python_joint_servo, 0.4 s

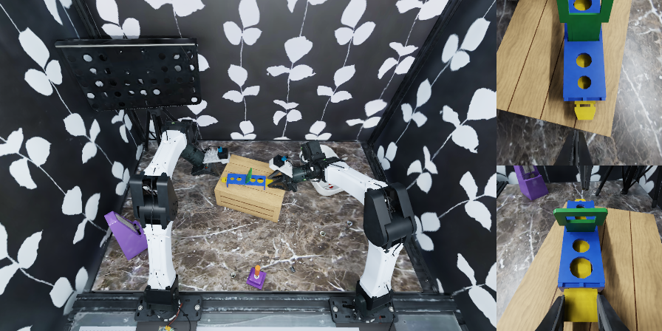R joints 19 111 83 -28 -52 -51, 389 -26 149, 6 86 -51, 100 -7 0, 33. L joints -4 125 120 -85 36 91, 414 181 163, -4 -59 -81, -100 7 0, 0. Camera -120 63 871, 63 0 -78, 1 -100 1
right.servo_j([0.327, 1.937, 1.449, -0.486, -0.915, -0.891])
right.gripper.move(0.033)
left.servo_j([-0.070, 2.177, 2.100, -1.491, 0.627, 1.590])
left.gripper.move(0.000)

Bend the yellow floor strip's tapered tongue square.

right.servo_j([0.327, 1.937, 1.449, -0.487, -0.915, -0.891])
right.gripper.move(0.022)
left.servo_j([-0.072, 2.182, 2.096, -1.497, 0.655, 1.588])
